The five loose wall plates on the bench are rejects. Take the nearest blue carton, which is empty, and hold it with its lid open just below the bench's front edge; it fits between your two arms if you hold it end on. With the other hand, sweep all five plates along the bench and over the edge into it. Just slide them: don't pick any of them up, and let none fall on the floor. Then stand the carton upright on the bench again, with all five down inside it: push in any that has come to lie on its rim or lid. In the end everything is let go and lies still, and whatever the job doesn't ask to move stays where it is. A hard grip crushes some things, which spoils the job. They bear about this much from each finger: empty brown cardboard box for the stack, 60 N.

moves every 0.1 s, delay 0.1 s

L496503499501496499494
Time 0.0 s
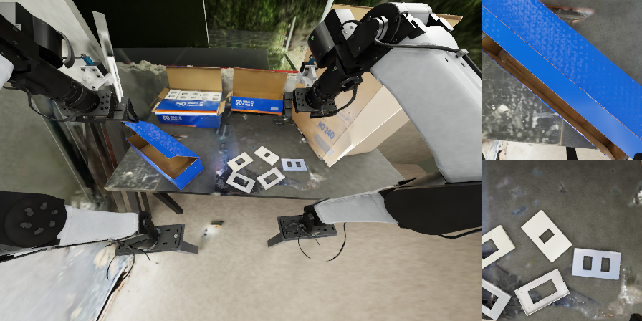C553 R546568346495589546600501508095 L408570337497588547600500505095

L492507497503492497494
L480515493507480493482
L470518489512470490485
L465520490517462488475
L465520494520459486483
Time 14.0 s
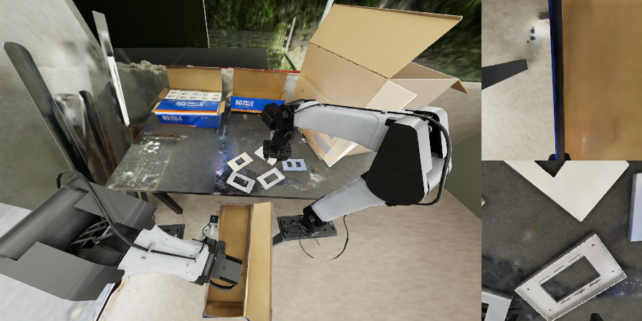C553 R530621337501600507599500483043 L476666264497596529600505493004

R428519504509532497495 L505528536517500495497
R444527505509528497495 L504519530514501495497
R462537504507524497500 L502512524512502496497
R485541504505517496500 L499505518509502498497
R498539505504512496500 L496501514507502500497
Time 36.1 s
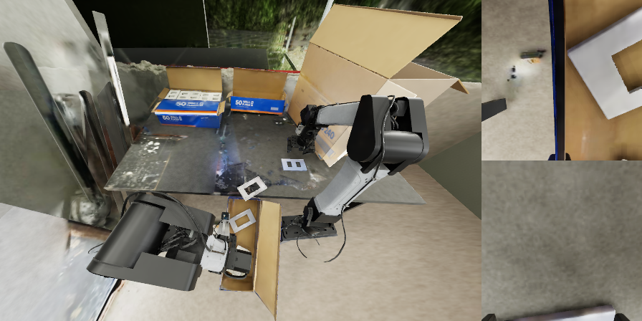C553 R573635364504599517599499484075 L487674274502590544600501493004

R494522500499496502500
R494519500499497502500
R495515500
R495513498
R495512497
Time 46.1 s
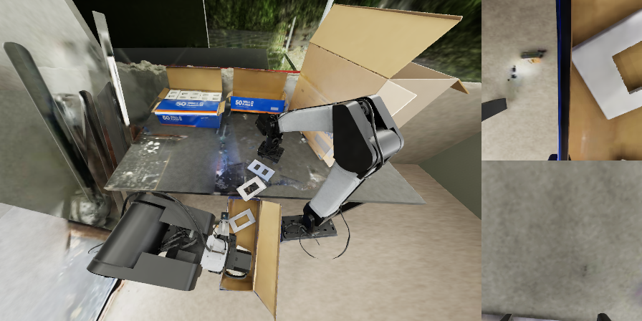C553 R537637351509599511585498447054 L487674274502590544600501494004

R500513511504503500500
R500509511504503500500
R500507509503502499500
R501506508502502499500
R501506508502502499500
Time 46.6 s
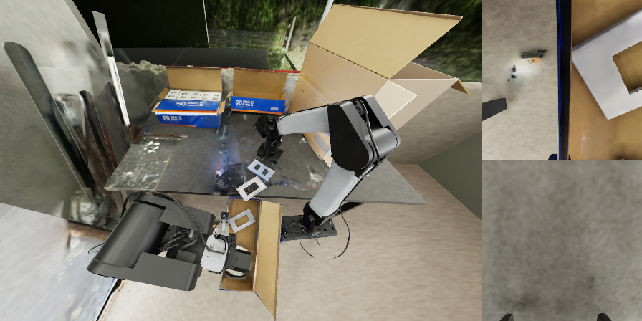C553 R537639352508599512584500446054 L487674274502590544600501494004

R501505508502502499500
R501505508502502499500
R501504507502502499500
R500501506
R500499504
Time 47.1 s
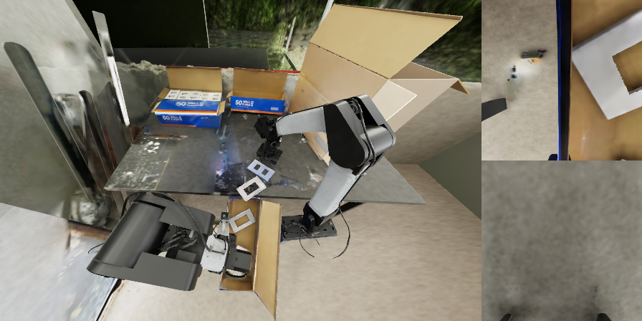C553 R537641353509599512584499445054 L487674274502590544600501494004

R500499503
R500499502
hold
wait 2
R493497495
R487496489
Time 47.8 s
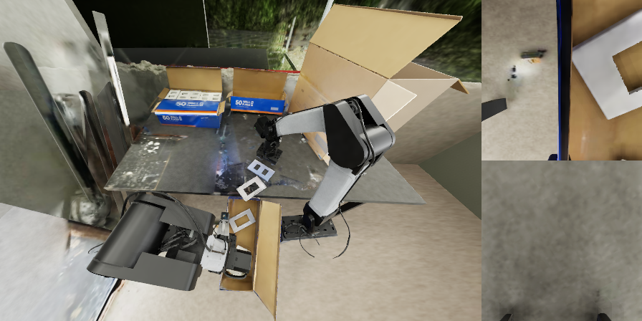C553 R537641354509599513583500445054 L487674274502590544600501494004

R479496476
R472496466
R472497456500501501500
R475496451
R478497450500503501500
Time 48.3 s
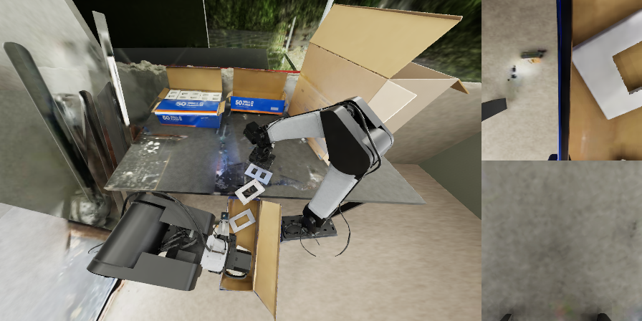C553 R526641343509599515585501447054 L487674274502590544600501494004

R479497450500504501500
R481498450499503500500
R483498450499503500500
R484498448500502500500
R486498445500501500500
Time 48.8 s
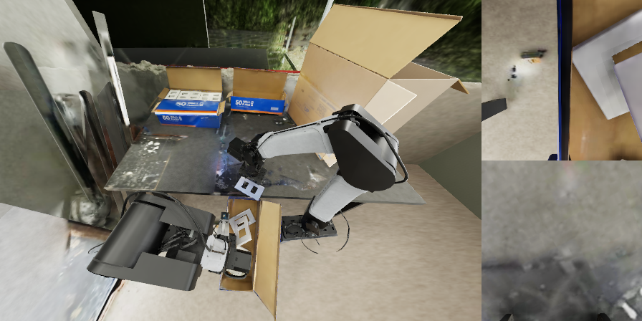C553 R514641324507599515586502449054 L487674274502590544600501494004

R489498447500503499500
R492498451499504499500
R502487471499505498500
R510476489499505497500
R520469507499505498500
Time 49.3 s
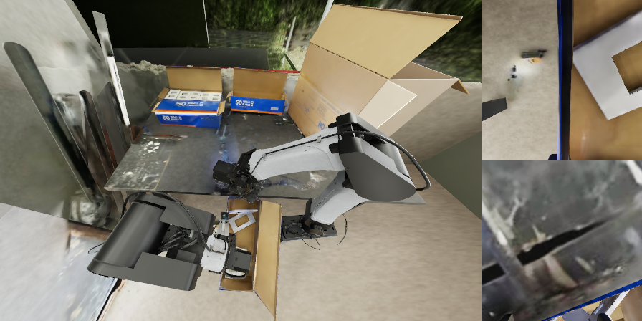C553 R509640309508599515586501449054 L487674274502590544600501494004

R525466516499503499500
R546466526498496499500
R561466531496488498500
R574469533493477498500
R581477528489468498500
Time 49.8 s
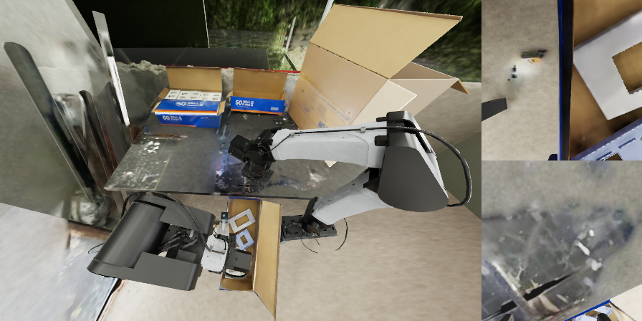C553 R524625325505598517583506445054 L487674274502590544600501494004

R582485522486460498500
R578487520485456500500
R567485520486454502500
R557482524489454505500
R539488517491460505500
